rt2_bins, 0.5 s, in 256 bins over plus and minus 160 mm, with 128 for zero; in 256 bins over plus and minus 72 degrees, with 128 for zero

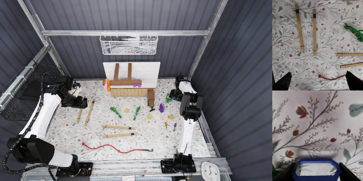R 487 -401 20, 15 -10 -98, -47 -88 2, 71. L 310 293 228, 30 -3 -95, -9 -100 0, 91. Camera -131 -53 891, 64 -2 -77, -2 -100 0

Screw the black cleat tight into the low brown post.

0 128 128 128 128 128 128 20 128 126 128 128 127 128 5
